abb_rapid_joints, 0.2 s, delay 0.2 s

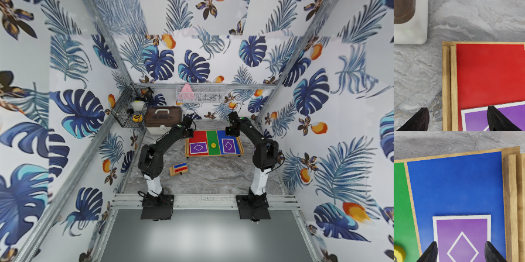R joints 14 114 102 -60 5 16, 447 -208 150, 32 -1 -95, -6 -100 -1, 51. L joints -25 105 88 -42 -9 -27, 434 133 165, 52 -7 -85, 4 -99 11, 63. Camera -122 62 899, 63 0 -78, 0 -100 1
T_ROB_R: MoveAbsJ [13.8,113.9,102.5,-60.0,5.0,16.5], vmax, fine, tool0;
T_ROB_R: g_MoveTo 50.5;
T_ROB_L: MoveAbsJ [-24.7,105.1,88.1,-41.8,-8.8,-26.6], vmax, fine, tool0;
T_ROB_L: g_MoveTo 63.5;

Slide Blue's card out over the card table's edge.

T_ROB_R: MoveAbsJ [14.0,114.1,103.5,-61.3,5.0,15.1], vmax, fine, tool0;
T_ROB_R: g_MoveTo 50.1;
T_ROB_L: MoveAbsJ [-35.3,123.2,117.2,-71.2,-11.8,-40.7], vmax, fine, tool0;
T_ROB_L: g_MoveTo 50.2;
